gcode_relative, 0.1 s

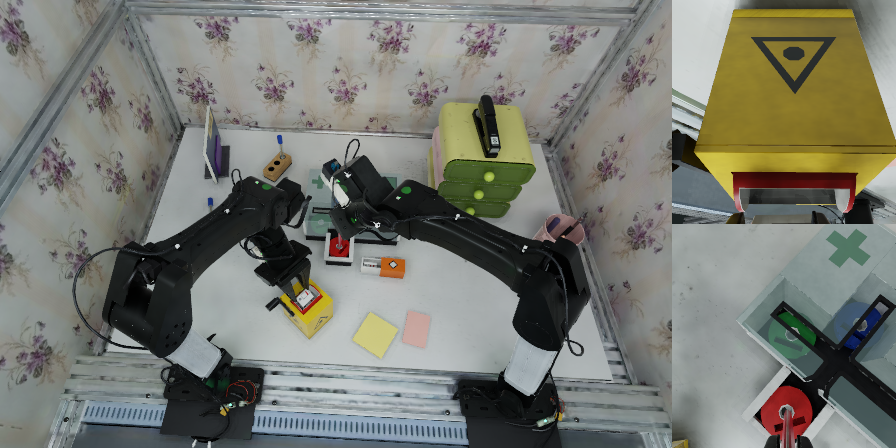R 322 57 182, 47 39 -79, 64 -77 0, 6. L 168 137 129, -33 -34 -88, 75 -66 -2, 30. Camera -157 49 885, 54 2 -84, 5 -100 1

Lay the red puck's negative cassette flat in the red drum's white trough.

T1 G91 G1 X0.3 Y0.5 Z-2.5 A-0.1 B0.1 C-0.1 S0.0
T2 G91 G1 X0.6 Y-0.3 Z0.4 A0.0 B0.0 C0.0 S0.5
